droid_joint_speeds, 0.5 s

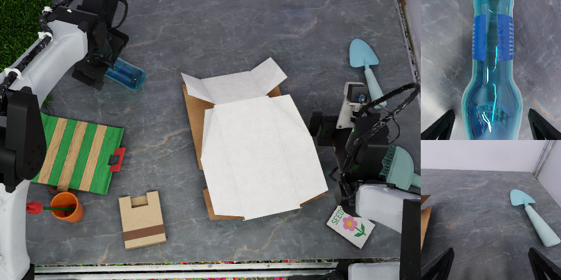R joints -3 87 19 44 2 -3, 376 -327 69, 91 -7 -41, -5 -100 6, 93. L joints -15 134 110 -50 -6 -77, 504 185 25, 29 3 -96, 85 -46 25, 89. Camera 0 -2 850, 36 -6 -93, -2 -100 5

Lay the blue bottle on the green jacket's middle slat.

[0.00, 0.00, 0.00, 0.00, 0.00, 0.00, 0.00, 0.00, -0.02, 0.01, -0.02, -0.01, -0.01, 0.88]
